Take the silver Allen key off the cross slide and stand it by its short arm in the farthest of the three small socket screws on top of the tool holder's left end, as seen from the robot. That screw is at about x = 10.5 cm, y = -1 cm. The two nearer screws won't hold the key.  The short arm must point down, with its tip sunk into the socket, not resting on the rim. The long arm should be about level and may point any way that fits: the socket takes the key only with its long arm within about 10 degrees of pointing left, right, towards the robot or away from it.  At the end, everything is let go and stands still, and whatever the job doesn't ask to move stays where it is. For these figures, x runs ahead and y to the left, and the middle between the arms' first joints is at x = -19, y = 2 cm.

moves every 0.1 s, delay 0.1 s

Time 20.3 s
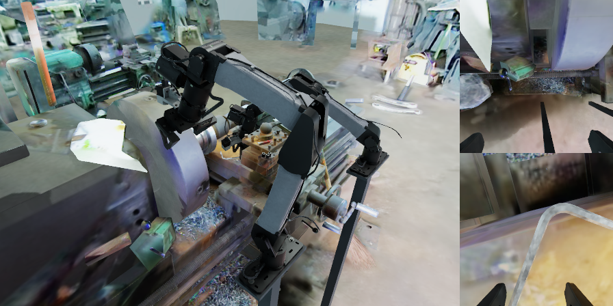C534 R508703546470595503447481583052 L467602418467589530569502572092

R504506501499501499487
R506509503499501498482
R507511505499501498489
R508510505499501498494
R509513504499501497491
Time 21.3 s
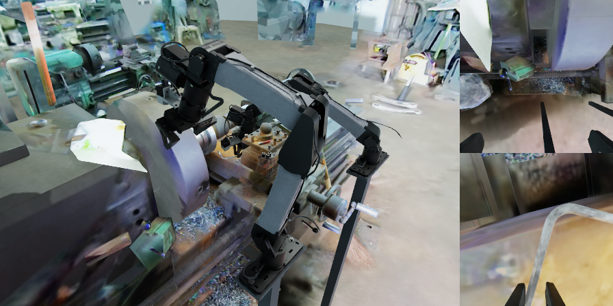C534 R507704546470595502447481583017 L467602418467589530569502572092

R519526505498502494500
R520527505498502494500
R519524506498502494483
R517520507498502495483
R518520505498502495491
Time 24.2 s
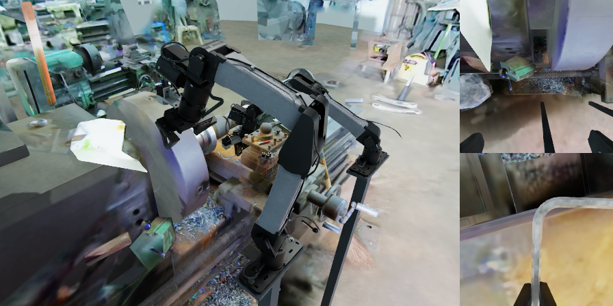C534 R509704550467594500447481583009 L467602418467589530569502572092

R538497524502490497492
R536497521502489498492
R533497517503489497492
R530497514502489497492
R525496509502491497492
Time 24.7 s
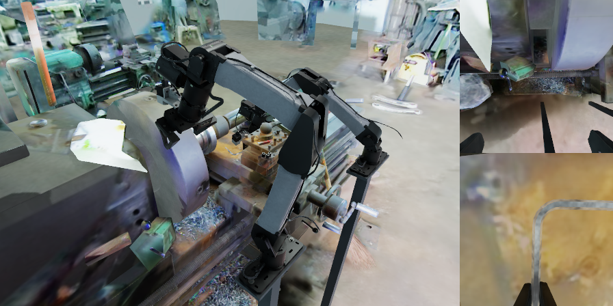C534 R518704559465594497440480578009 L467602418467589530569502572092

R522496506502493497492
R519496502502495496526
R516496500501496496526
R514497499501497496519
R515498494499497495500
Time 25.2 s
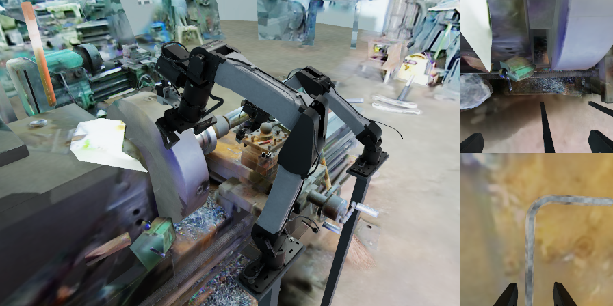C534 R520704562464593498438477575033 L467602418467589530569502572092

R514499494499498495500
R514499494499498495500
R511497493501498493500
R509495492502499492500
R502491489505500491500
R498487489509502489500
R492482487511503488500
R487477486511504490500
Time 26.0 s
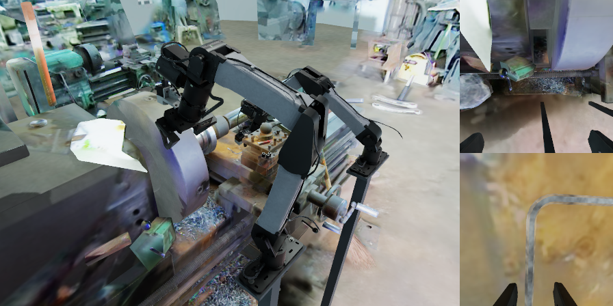C534 R520704561471596506437476574033 L467602418467589530569502572092

R485475488510504493500
R488477491509505495500
R495482494507504495500
R497483496505503496500
R497485497503502498500
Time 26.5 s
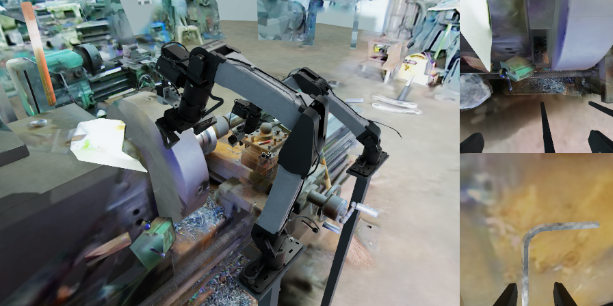C534 R515699558477596517438472573033 L467602418467589530569502572092

R497487496
R498488495
R497489494
R497489494
R497489494
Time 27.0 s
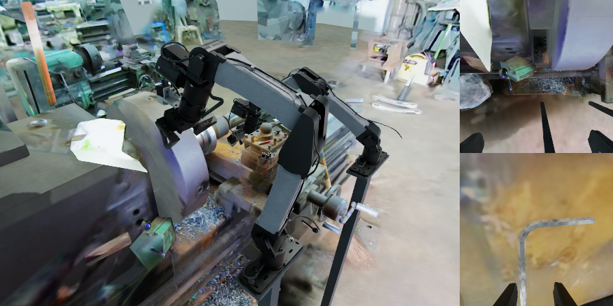C534 R515699558478596519439472574033 L467602418467589530569502572092

R497489493
R497489493
R497489493
R497489493
R497488493
R496488494
R496488497
R496488500
R496488501
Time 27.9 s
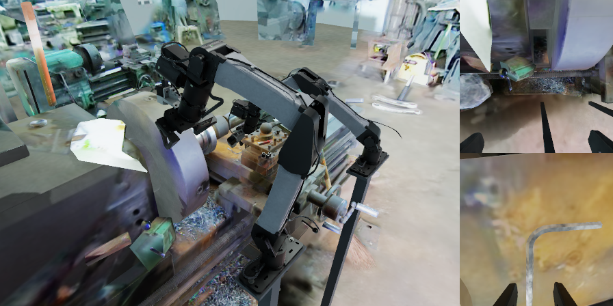C534 R515699556480596518438473574033 L467602418467589530569502572092

R496488501
R496488501
R496488501
R496489501
R496490501
R497491501
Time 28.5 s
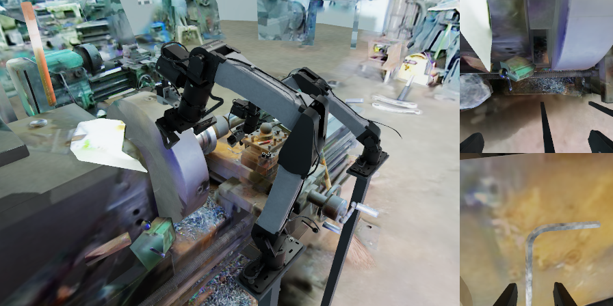C534 R515698556480596518438474574033 L467602418467589530569502572092

R497491501
R497491501
R497492501
R497492501
R497492501
R496495501
R495498502
R495499502
R496503501
R497508501500500500500
R497509500
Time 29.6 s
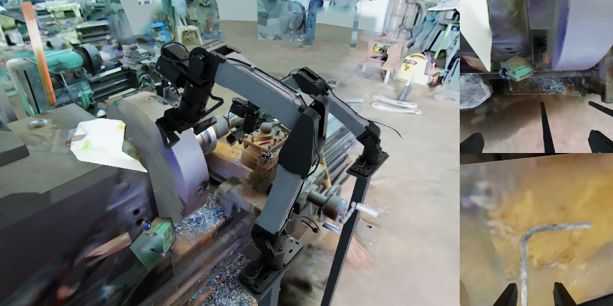C534 R514697557479596518438472574033 L467602418467589530569502572092

R498513500499500499500
R502519498499500497500
R505523497498500496500
R508528496498500495500
R510531495497500494500
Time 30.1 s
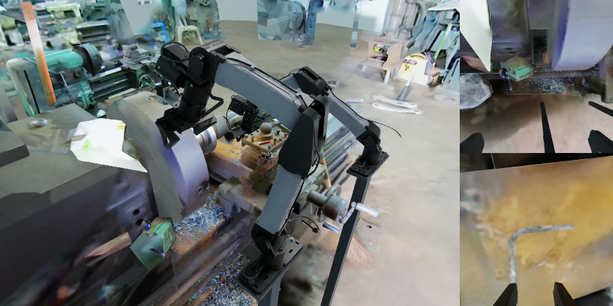C534 R512694558476595520439469573033 L467602418467589530569502572092

R510533494497500494500
R511535494497500494500
R511537494497500493500
R512538494496499493500
R512538493496500493500
R513537493496500493500
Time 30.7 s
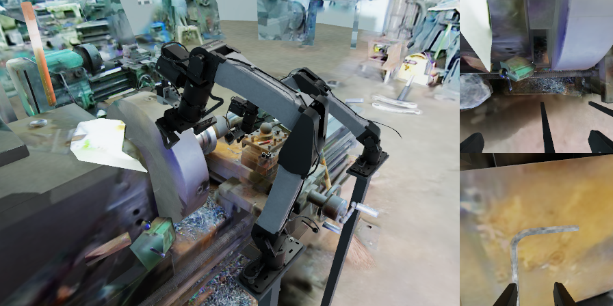C534 R512697558478596519439471573033 L467602418467589530569502572092

R512536494497500494500
R513537494497500494500
R513538493496500493500
R515540492496500493500
R515541492496500492500
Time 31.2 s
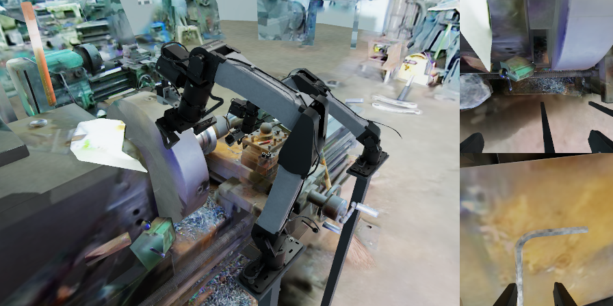C534 R513699557479596518438473574033 L467602418467589530569502572092

R514539493496500493500
R514539492496500493500
R514539493496500493500
R514538493496500493500
R515538493497500493500
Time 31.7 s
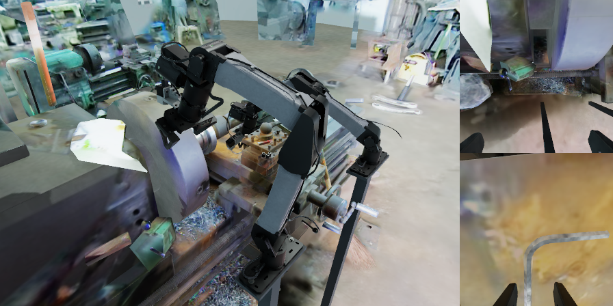C534 R514703557482597517438475574033 L467602418467589530569502572092

R515537492497499493500
R514534493497500494500
R514534493497499494500
R514534492497499494500
R514534493497499494500
R514534492496499494500
R514534492496499494500
R514534493497500494500
R514533493497500494500
R514533493497500494500
R514533493497500494500
R514533493497499494500
R514533493497499494500
R514533493497499494500
R514533493497500494500
R514533493497500494500
R513532493497500494500
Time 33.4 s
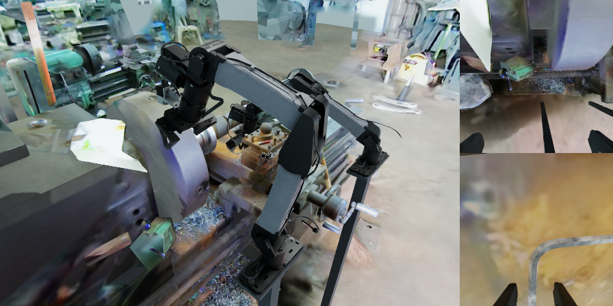C534 R515704556482597517437476574033 L467602418467589530569502572092

R500500500500500500500
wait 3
R502505499500500499481
R503509498499500499481
R504511498499500498490
R505515497498500497500
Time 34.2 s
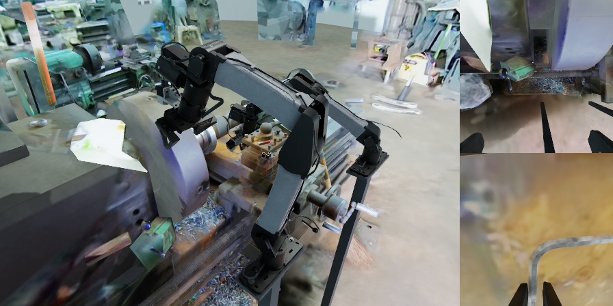C534 R515704556482597517437476574015 L467602418467589530569502572092

R507518497498500497500
R508522496498500496500
R509523496498500496500
R510525495498500495500
R511526495497500495500
R511527495497500495500
R511527494497500495500
R509523496498500495485
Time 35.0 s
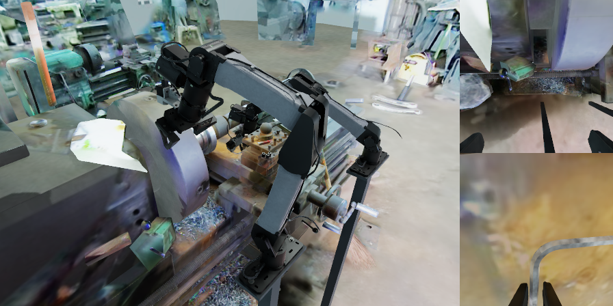C534 R515704556483597517437476574015 L467602418467589530569502572092

R508520496498500496485
R506516497499500497491
R505513498499500498491
R503509498499500499491
R503509498
R504510498
R504510498
R504510498
R504510498
R505510498
R505510498
R504510498
R505510498
R505510498
R505510498
R505510498
R505510498
R505510498
R505510497
R505509498
R505510498
R505510497
R505509498
R505510497
R505509498
R505509498
R505510497
R505509498
R505510498
R506503498498500497491
R507496499497500497491
R512484501494499496491
R516472503491499495491
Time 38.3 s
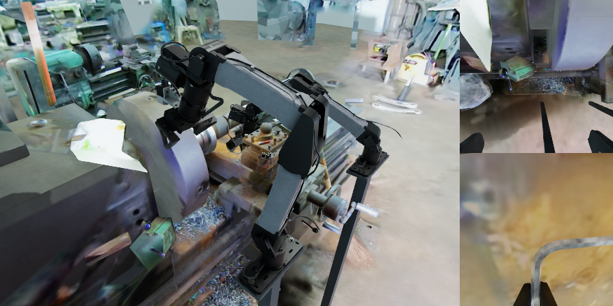C534 R516704556484597516437478574009 L467602418467589530569502572092

R521459503487499496491
R524447505485499497491
R527437501482499499491
R526425497481499501491
R523414491479499504491
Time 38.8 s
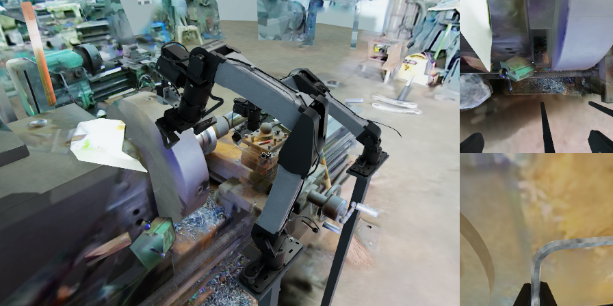C534 R526695558493600499438496579009 L467602418467589530569502572092

R515430489484499505491
R517431484482500505491
R515428475481503506491
R512416471478506508491
R508426477484506508491
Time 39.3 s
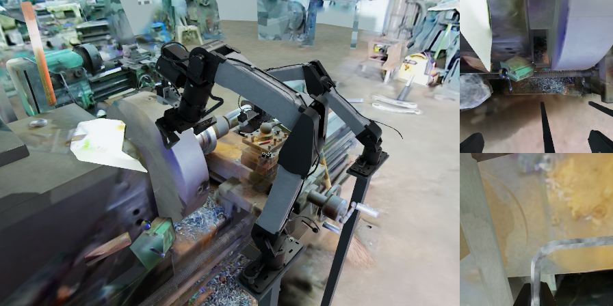C534 R531675555490598480441510580009 L467602418467589530569502572092

R498422473485510511491
R492422466485514512491
R485420462484519515491
R487433471488515513491
R484434468489516514491
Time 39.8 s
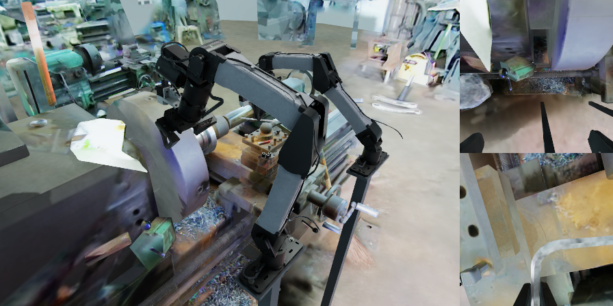C534 R528653548474592472454513588009 L467602418467589530569502572092

R485440466488518514491
R486440464487521516491
R485436467488523519491
R484434471490524522491
R484439474490524523491
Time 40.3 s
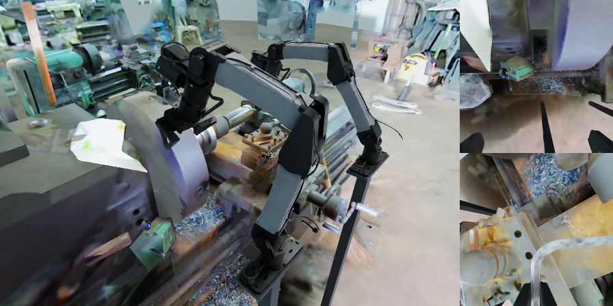C534 R527638536459586471476521595009 L467602418467589530569502572092

R484445474490524523491
R482451475490524523491
R481453476490524523491
R480456476490524523491
R480458478490524523491
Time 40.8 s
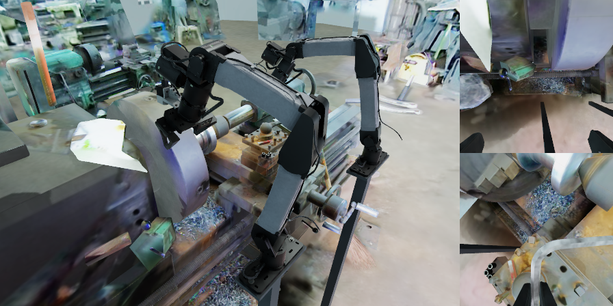C534 R527629524439576477502530595009 L467602418467589530569502572092

R482463479490525522491
R482465481491526522491
R483467483491526522491
R483467485491527523491
R484467487491527524491
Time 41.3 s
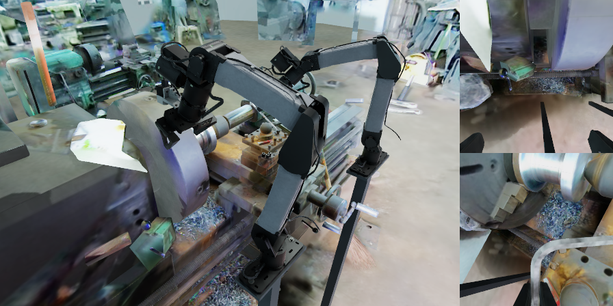C534 R525630511427567487525544586009 L467602418467589530569502572092

R485466488491527524491
R486464489490527525491
R486462490490528526491
R488462491489528527491
R489461493489528527491
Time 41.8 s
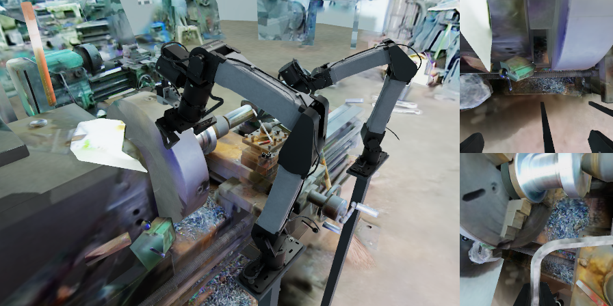C534 R525633500419559502543557571009 L467602418467589530569502572092

R491461495488528528491
R492460496487529528491
R493461495487529529491
R495461496486528529491
R497463497486528529491
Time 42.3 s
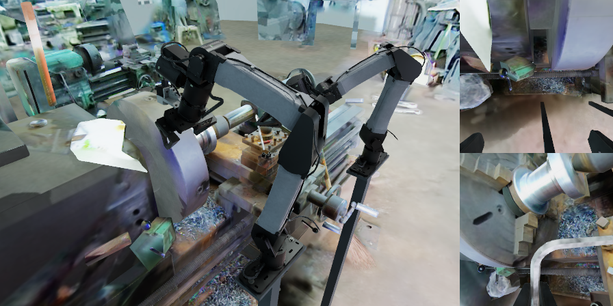C534 R524633492414547519550571550009 L467602418467589530569502572092

R498467498485528528491
R499472497484528528491
R499479497484528526491
R501486498484528525491
R502488498483528525491
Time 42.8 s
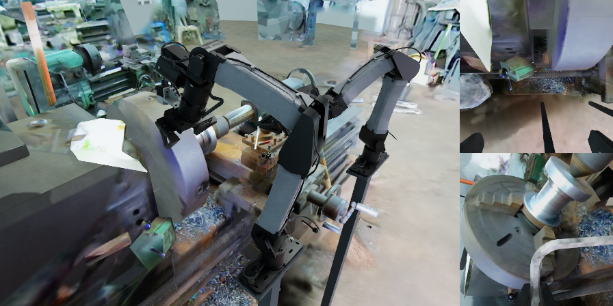C534 R524631485413533537544586525009 L467602418467589530569502572092

R504490499483527525491
R505493499483527525491
R505494499484525525491
R504494499485523525491
R502487502488518521491
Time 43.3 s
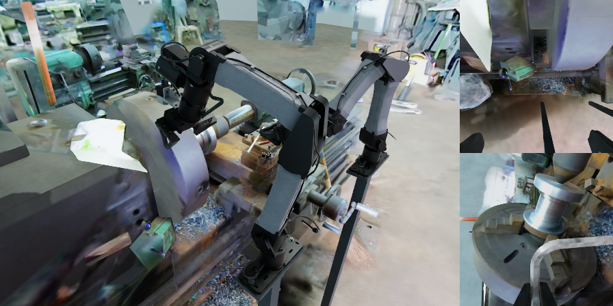C534 R526637481420525555532595503009 L467602418467589530569502572092

R501486502490516520491
R500486502491514518491
R498488499492511516491
R498490499493509514491
R497489499494508513491
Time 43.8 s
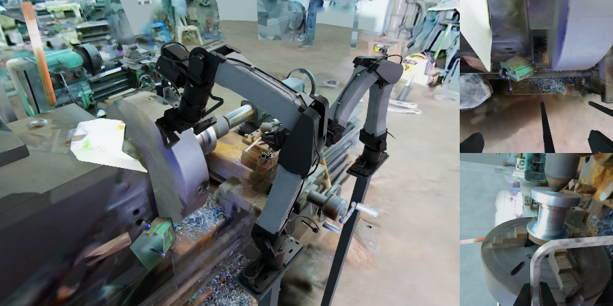C534 R527639481425521562521598493009 L467602418467589530569502572092

R496490499494508512491
R496490499495506511491
R496491499495506510491
R497492499496505510491
R497491499497505509491
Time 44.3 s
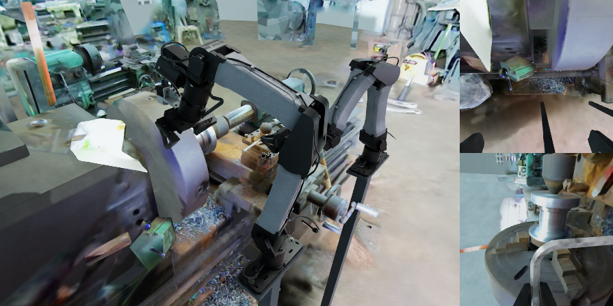C534 R526641481427519565515598489009 L467602418467589530569502572092

R497489499497504508491
R497487500497504507491
R497487500497503507491
R497487500498503506491
R497488500499503506491
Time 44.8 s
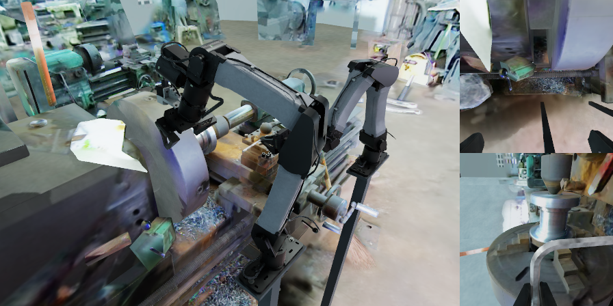C534 R526641481427518566513598487009 L467602418467589530569502572092

R497488500499503506491
R497488500499503506491
R497489500499503505491
R498489500499503505491
R498490500499502504491
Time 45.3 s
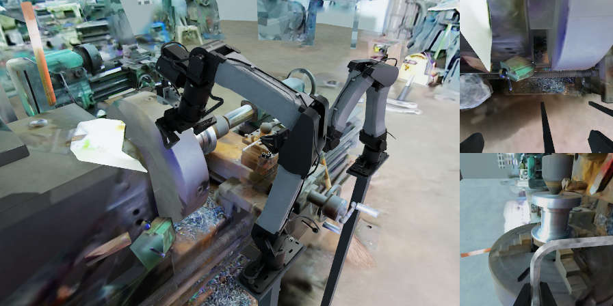C534 R526641481427517566511598487009 L467602418467589530569502572092

R498491500499502504491
R498491500499501504491
R498491499499501504491
R498492500499501503491
R498492500500501503491
R498492500500501503491
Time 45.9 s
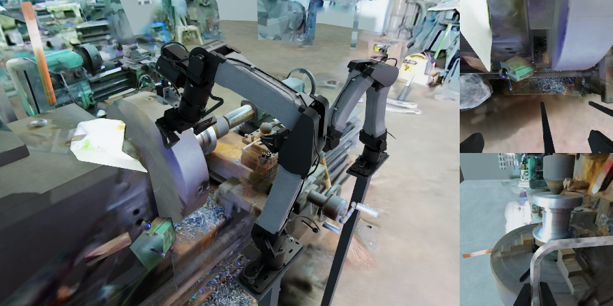C534 R526640481427517566511599486009 L467602418467589530569502572092

R498492500500501503491
R498493500
R499494500
R499495500
R499495500
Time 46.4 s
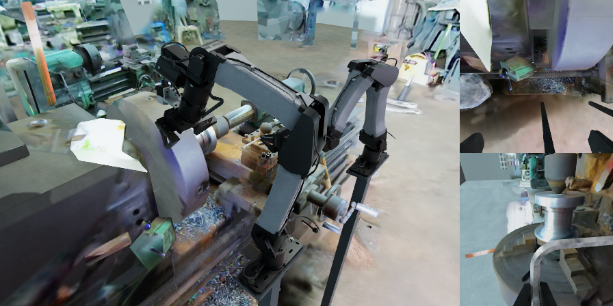C534 R526639481427516566509599486009 L467602418467589530569502572092

R499496500
R499496500
R499496500
R497497501500502500491
R495499502
R493500504501503500491
R494504506501503499491
R494504506501503499491
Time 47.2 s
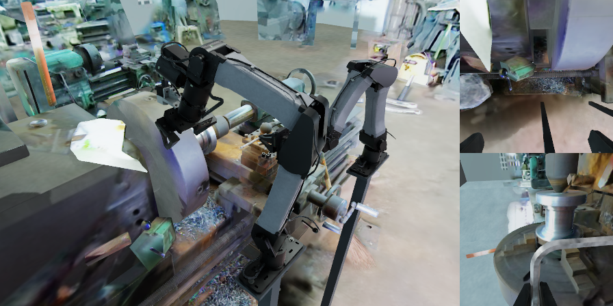C534 R525640480427516567509599486009 L467602418467589530569502572092

R493502507501504500491
R494502507501503499491
R496504506501503499491
R498504505
R498502505
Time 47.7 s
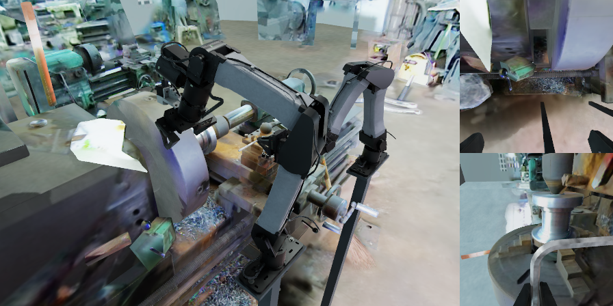C534 R523642480428517568511599487009 L467602418467589530569502572092

R498500505
R498498505
R498497505
R498497505
R498497505
R498497505
R498497505
R498498504
R499499503
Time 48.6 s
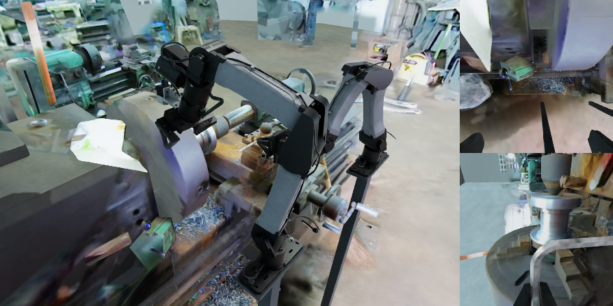C534 R523643481429517569511599487009 L467602418467589530569502572092

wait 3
R499499501
R499499502
R498499501
R498500501
hold
hold
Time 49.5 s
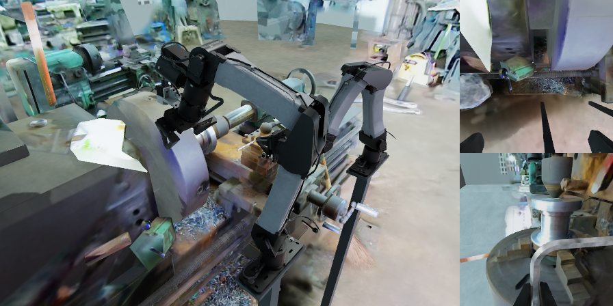C534 R523643482430517569511599487009 L467602418467589530569502572092

hold
hold
hold
hold
hold
hold
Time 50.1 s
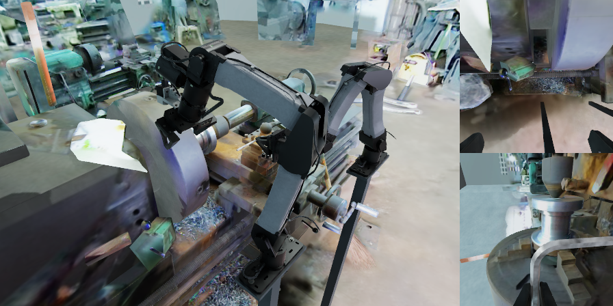C534 R522643482430516569510599487009 L467602418467589530569502572092

hold
R500501499500500499492
R500502499
R500503500
R501506500
R501507500501500498492
R501507500
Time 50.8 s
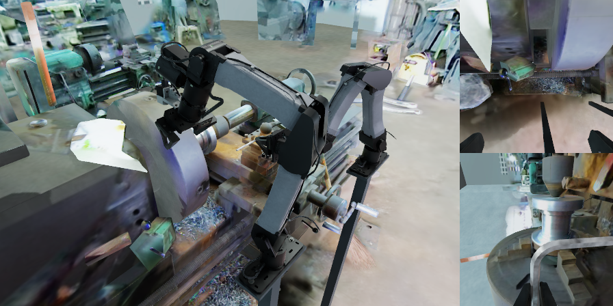C534 R522643482430516569510599487009 L467602418467589530569502572092

R501506500501500498492
R501505500
R501505500501500498492
R501506500
R501507500
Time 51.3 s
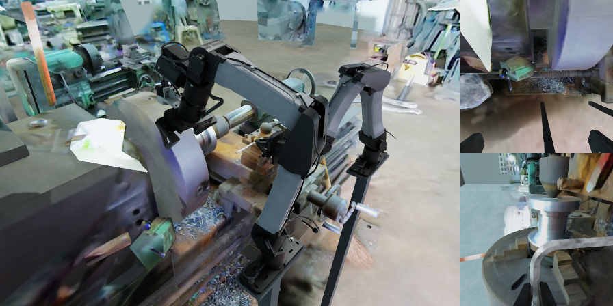C534 R522645482430517570512599488009 L467602418467589530569502572092

R501507500501500498492
R501508500501500497492
R501511500501500496492
R502513500501500496492
R500500500500500500492
